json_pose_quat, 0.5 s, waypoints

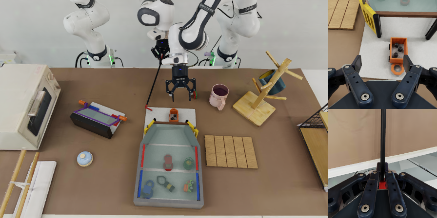R 122 -7 39, 14 -7 -99, -20 -98 4, 9. L 452 89 97, 72 7 -69, 4 -100 -6, 76. Camera 1060 -9 886, -58 1 -82, 1 100 1
{"right": {"position": [0.122, -0.007, 0.039], "rotation": [0.028, 0.992, -0.101, 0.076], "gripper": 0.009}, "left": {"position": [0.452, 0.089, 0.097], "rotation": [0.036, -0.919, -0.006, -0.392], "gripper": 0.076}}

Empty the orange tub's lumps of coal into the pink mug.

{"right": {"position": [0.122, -0.007, 0.040], "rotation": [0.027, 0.992, -0.098, 0.075], "gripper": 0.000}, "left": {"position": [0.450, 0.055, 0.077], "rotation": [-0.004, -0.905, 0.007, -0.425], "gripper": 0.075}}
